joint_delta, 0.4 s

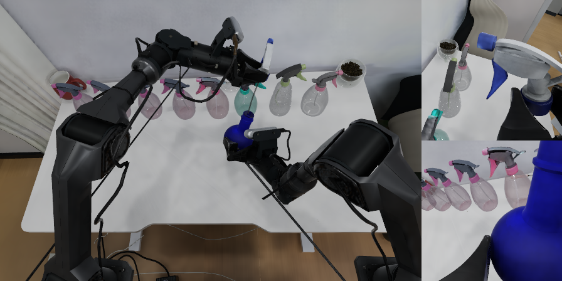R joints 43 130 -43 15 -58 23, 366 -19 162, 78 46 -41, 30 -87 -40, 85. L joints -20 134 -118 -68 65 76, 444 -69 350, -1 -91 -41, -95 -12 28, 33. Camera 2 -1 850, 47 9 -88, 0 -100 -10

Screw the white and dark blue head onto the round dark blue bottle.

R500500500500500500459 L502486565473482548467
